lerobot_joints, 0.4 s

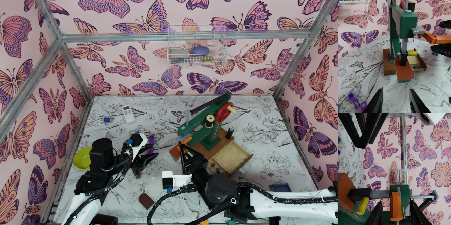R joints 76 75 41 33 50 -88, 208 31 296, 89 46 -1, 2 -2 100, 37. L joints -10 44 32 -11 46 16, 235 140 250, 51 -82 -25, -85 -53 1, 38. Camera -108 70 880, 64 1 -77, 0 -100 -2
{"right_j1.pos": 76.3, "right_j2.pos": 75.2, "right_j3.pos": 41.4, "right_j4.pos": 33.5, "right_j5.pos": 49.6, "right_j6.pos": -88.5, "right_grip.pos": 40, "left_j1.pos": -10.2, "left_j2.pos": 44.3, "left_j3.pos": 32.4, "left_j4.pos": -10.6, "left_j5.pos": 46.0, "left_j6.pos": 16.3, "left_grip.pos": 41}

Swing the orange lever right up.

{"right_j1.pos": 76.2, "right_j2.pos": 75.2, "right_j3.pos": 41.4, "right_j4.pos": 33.7, "right_j5.pos": 49.0, "right_j6.pos": -88.5, "right_grip.pos": 5, "left_j1.pos": -10.2, "left_j2.pos": 44.3, "left_j3.pos": 32.4, "left_j4.pos": -10.6, "left_j5.pos": 46.0, "left_j6.pos": 16.3, "left_grip.pos": 40}
